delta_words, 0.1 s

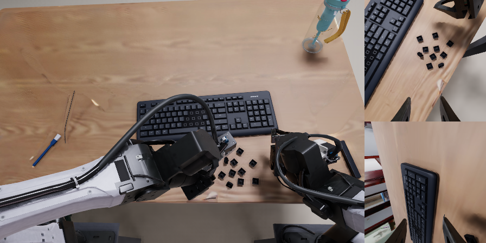R 212 645 255, -6 64 76, 6 77 -64, 45. L 20 587 162, 44 86 26, 51 0 -86, 36. Camera 720, -5 90 44, 100 6 0

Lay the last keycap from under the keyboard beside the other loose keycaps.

done
